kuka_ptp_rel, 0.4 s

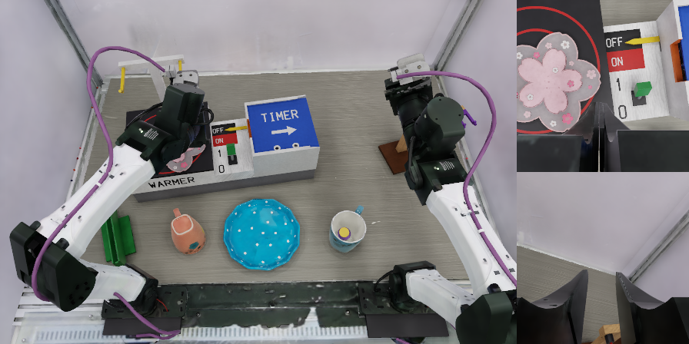R joints 8 58 50 15 5 -25, 374 -281 368, 99 6 14, 0 -91 41, 25. L joints -31 77 73 -38 -23 -21, 338 168 241, 79 -2 -61, 0 -100 3, 0. Camera -193 7 938, 51 2 -86, -1 -100 -3

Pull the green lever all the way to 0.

R: PTP_REL {A1 -0.36, A2 5.02, A3 -0.78, A4 4.42, A5 -4.85, A6 -6.35}
R: GRIP(24.5)
L: PTP_REL {A1 0.02, A2 13.48, A3 11.71, A4 -6.27, A5 2.70, A6 -1.00}
